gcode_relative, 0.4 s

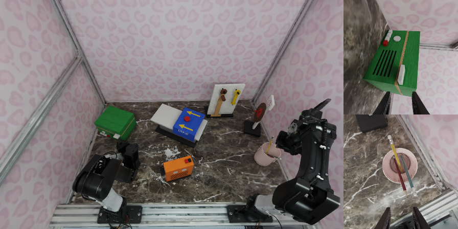R 232 -448 227, 22 -14 -97, -54 -84 0, 31. L 335 351 98, 78 60 -20, 15 14 98, 30. Camera -111 64 887, 64 -1 -77, -1 -100 0

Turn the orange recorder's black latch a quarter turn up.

T1 G91 G1 X0.0 Y0.0 Z0.0 A0.0 B0.0 C0.0 S29.9
T2 G91 G1 X-7.8 Y-12.1 Z8.3 A5.3 B4.5 C-3.8 S29.9
